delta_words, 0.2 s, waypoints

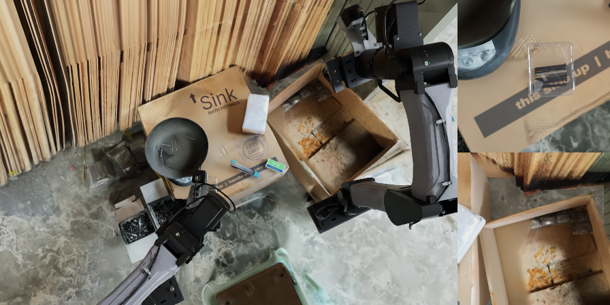R 255 727 389, -21 86 45, 91 1 42, 92. L -75 948 108, 3 88 47, 100 0 -7, 68. Camera 1243, 0 97 25, 100 0 0

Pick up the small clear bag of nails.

L right 12 down 10 away 5 tipaway 2 close 1
